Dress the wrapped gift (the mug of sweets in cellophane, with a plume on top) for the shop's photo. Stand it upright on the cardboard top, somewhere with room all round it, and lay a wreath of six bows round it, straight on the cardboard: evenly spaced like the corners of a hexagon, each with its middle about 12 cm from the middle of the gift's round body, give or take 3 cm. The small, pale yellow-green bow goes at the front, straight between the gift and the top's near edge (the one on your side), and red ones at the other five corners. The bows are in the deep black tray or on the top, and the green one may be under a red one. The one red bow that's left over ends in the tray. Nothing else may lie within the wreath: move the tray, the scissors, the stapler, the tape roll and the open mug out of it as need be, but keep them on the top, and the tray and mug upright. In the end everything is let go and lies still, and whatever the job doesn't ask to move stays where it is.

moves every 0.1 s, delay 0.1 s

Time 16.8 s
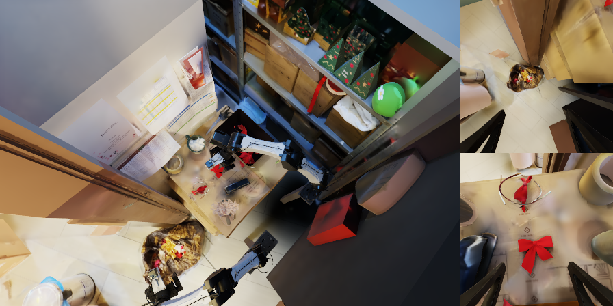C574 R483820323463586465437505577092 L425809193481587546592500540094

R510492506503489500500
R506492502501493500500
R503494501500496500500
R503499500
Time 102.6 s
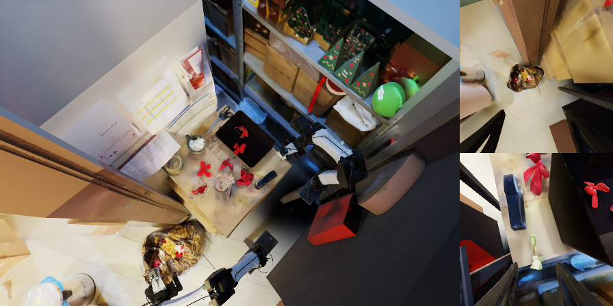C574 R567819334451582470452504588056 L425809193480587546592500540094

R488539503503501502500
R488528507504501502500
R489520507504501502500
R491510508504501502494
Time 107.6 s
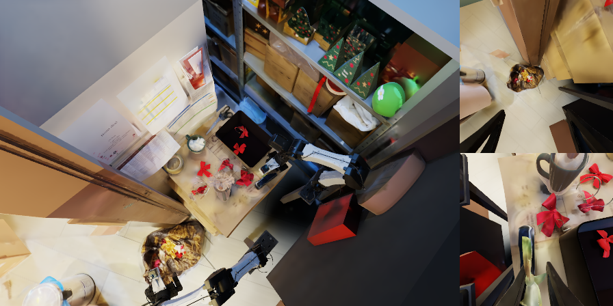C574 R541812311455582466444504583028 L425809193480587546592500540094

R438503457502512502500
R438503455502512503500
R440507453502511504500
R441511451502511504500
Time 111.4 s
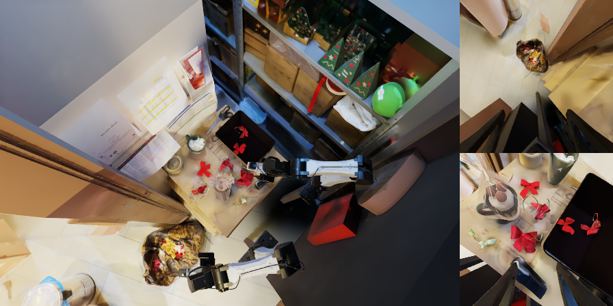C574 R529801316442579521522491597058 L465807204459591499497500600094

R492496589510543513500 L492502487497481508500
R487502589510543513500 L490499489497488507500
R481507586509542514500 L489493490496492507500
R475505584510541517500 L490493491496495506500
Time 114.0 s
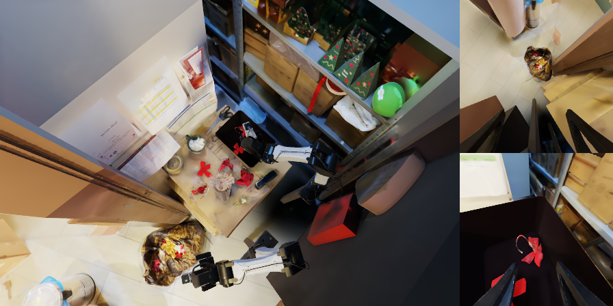C574 R519815367473559576592494538057 L463808201452587488476500597094

R493540515495499498500
R490542515494498498500
R488538513494497499500
R487525508496496501500
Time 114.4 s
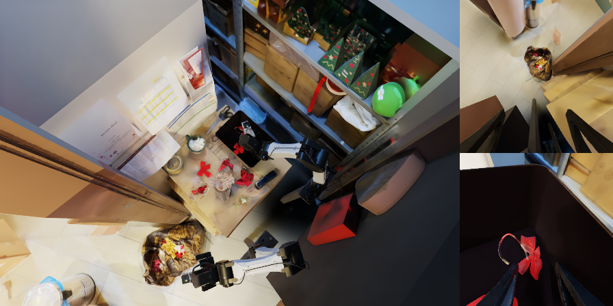C574 R520828372478563574593492535055 L463808201452587488476500597094

R488515505497496502500
R491507501498496501494
R493504499499496501494
R495502498499496500488
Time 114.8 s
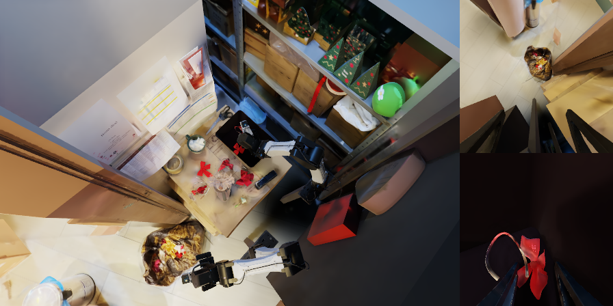C574 R518833375477565573593493535052 L463808201453587488476500597094

R496503497499496500488
R497504497499497499488
R497504497499497499488
R498504497499497499488
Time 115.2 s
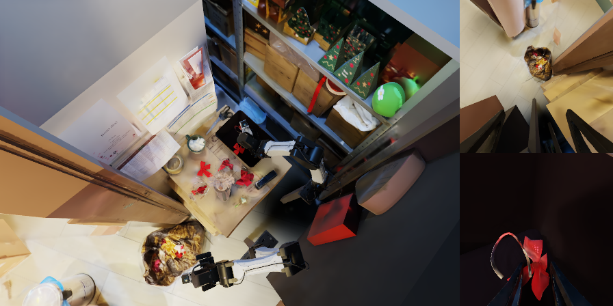C574 R517833375476564572593494537037 L463808201453587488476500597094

R499504497499498499488
R500503498499499499488
R501503498499500499488
R501502499499500499488
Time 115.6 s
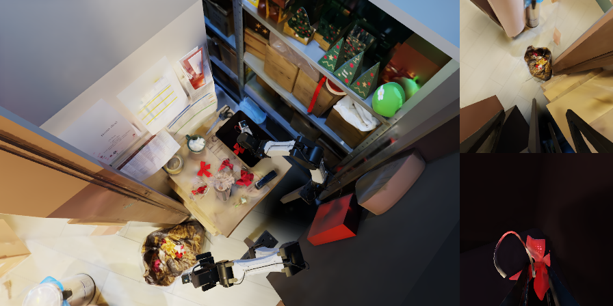C574 R516833374474565572592494538021 L463808201453587488476500597094

R501501499500500500490
R501501499500500500491
R501501499500500500493
R501501499500500500495
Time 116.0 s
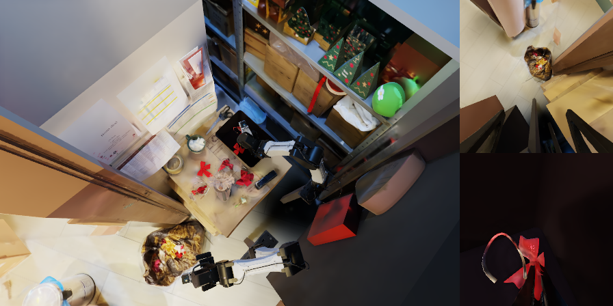C574 R516833374474565571592494538007 L463808201453587488476500597094

R502501500500500499495
R502501499
R502501499
R502501499500500499504
R502501500
R502501500
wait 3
R502487497
R503474495
R505457490
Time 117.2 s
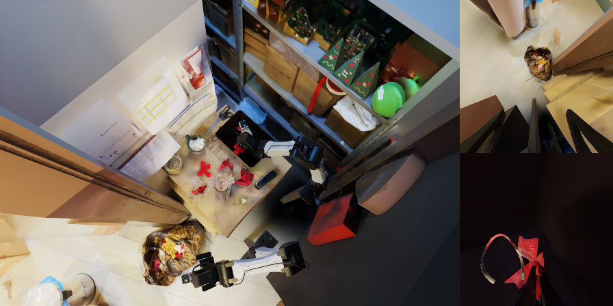C574 R517833374475566571592494539005 L463808201453587488476500597094

R505442485
R502434482501501503500
R500432481502501504500
R501451485502502504500
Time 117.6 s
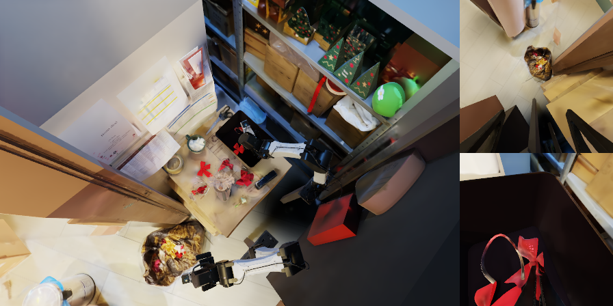C574 R519821369475567570591492540005 L463808201453587488476500597094

R503471489501503502500
R503485494501503502500
R501487498501503502500
R499485500502503504500
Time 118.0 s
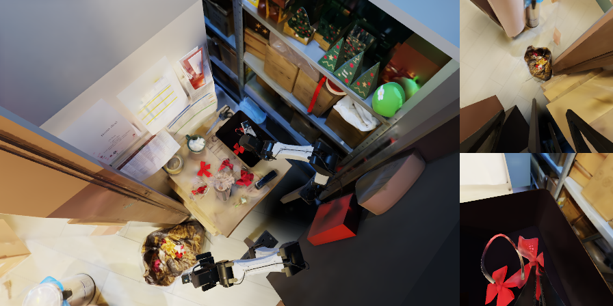C574 R520815365476567570591491540005 L463808201453587488476500597094

R498485501502503504500
R496484501502502505500
R496484501502502505500
R495484501502502505500
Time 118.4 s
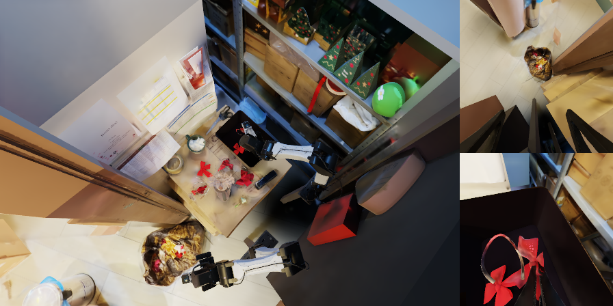C574 R521815365477568570591490539005 L463808201453587488476500597094

R496485502502501504500
R496488502501501503500
R498494501
hold
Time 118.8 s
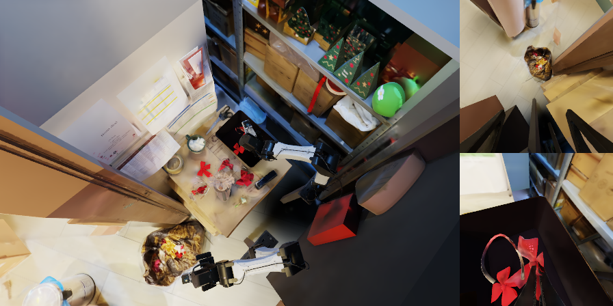C574 R519811366475565571592493538005 L463808201453587488476500597094

R501502500
R501502500
hold
hold
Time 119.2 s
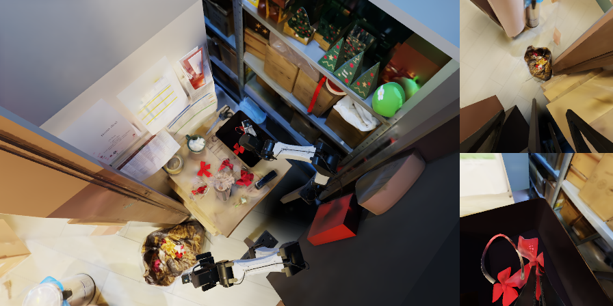C574 R519811366475566571592494538005 L463808201453587488476500597094

hold
R501489496
R502476492
R504461477
R507451465
R515460447501500500500
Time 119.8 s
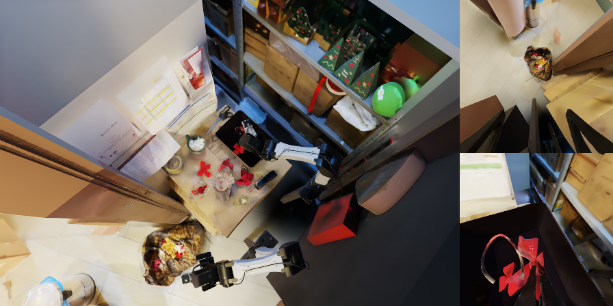C574 R519803362474565571592494539005 L463808201453587488476500597094

R523474437500500498500
R529497431499500496500
R533513431499500495500
R531520431500499495500
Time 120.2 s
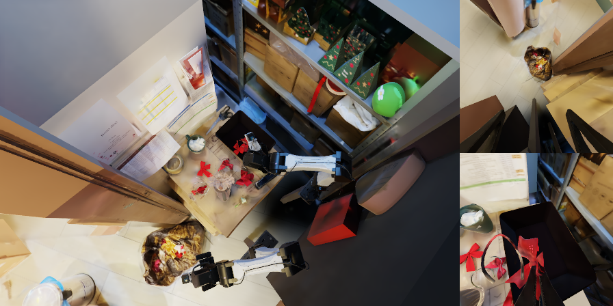C574 R521791339467564570590498545005 L463808201453587488476500597094

R527519431500499495500
R516514432501498497500
R509513434501498498500
R494515437502497498500
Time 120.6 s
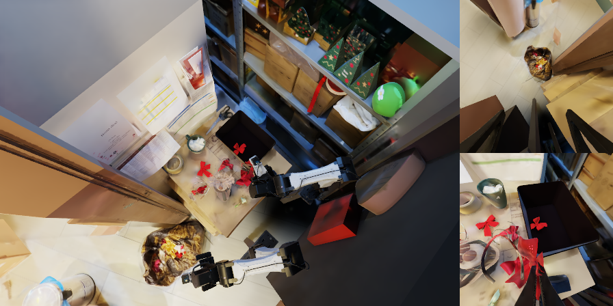C574 R526795313462566565585497553005 L463808201453587488476500597094

R484516439502496498500
R472517444503495498500
R465516447503495498500
R456516453503494498500
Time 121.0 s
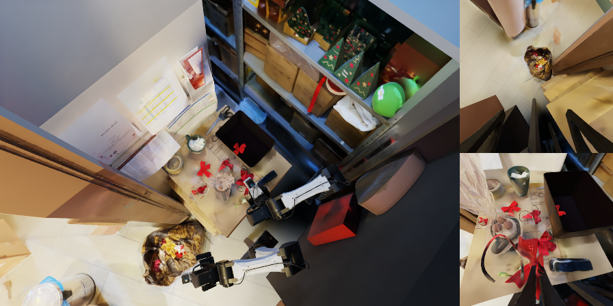C574 R517798290455566560580499560005 L463808201453587488476500597094

R450517456504493498500
R446521462504493497500
R442526465505493497500
R443537473505493496500
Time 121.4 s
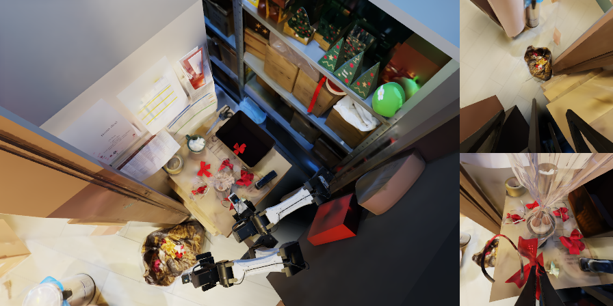C574 R499801274450565557576503565005 L463808201453587488476500597094

R445547479505494495500
R461561493505495494500
R473570503504497494500
R488568512504498494500
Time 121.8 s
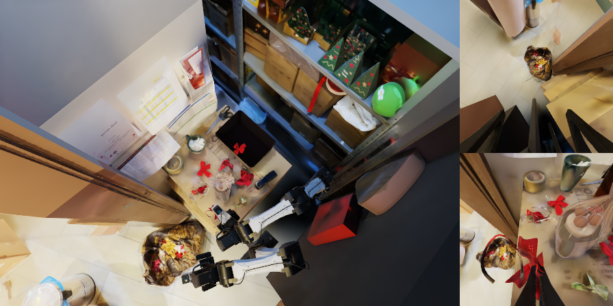C574 R483813266447564555572501569005 L463808201453587488476500597094

R494564513503499496500
R499553509502498496500
R500543505501498497500
R499531503501499497500
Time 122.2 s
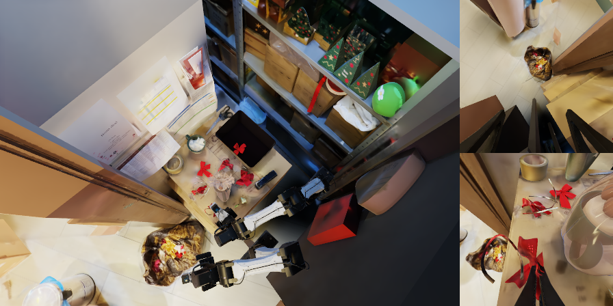C574 R481827269447564556572499569005 L463808201453587488476500597094

R500525504501499496500
R502525505502499495514
R504524505502499494507
R504525506502500494525
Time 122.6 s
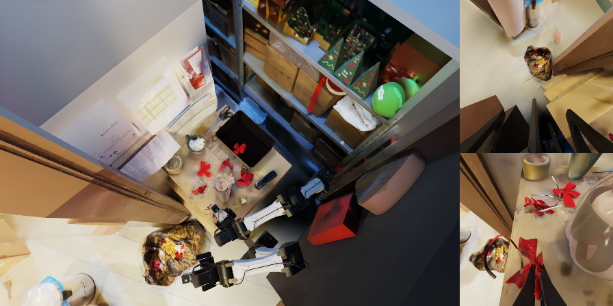C574 R480828269445563555572501570010 L463808201453587488476500597094

R505525506502500493519
R505522506502500494512
R505515504501499495500
R504513503501499496500
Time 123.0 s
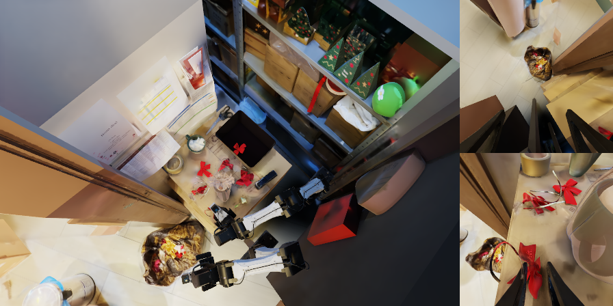C574 R480830269447564556572499570030 L463808201453587488476500597094

R504513503501500496500
R505512503501500496500
R505512503501500496500
R504511503500500497500
R504510502500500497500
